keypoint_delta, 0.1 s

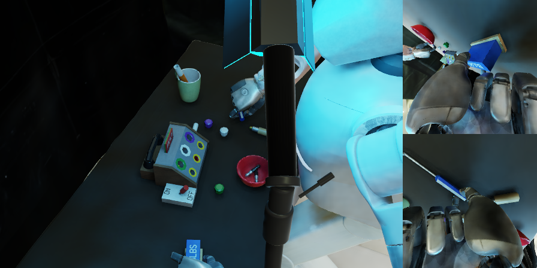R 138 969 988, -3 95 31, 100 0 9, 13, tips -38 -90 194, -35 -108 193, -20 -80 96, 0 -81 91, 19 -87 80. L -19 922 434, 0 82 57, -100 -1 0, 51, tips -47 71 200, -45 132 200, -19 77 100, 2 78 95, 21 84 84. Camera 984, 0 73 68, 100 0 0

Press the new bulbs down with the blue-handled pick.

R500482501511499501487499499i500500500 L500478500496500500505500500t500501500i500499500r500500500
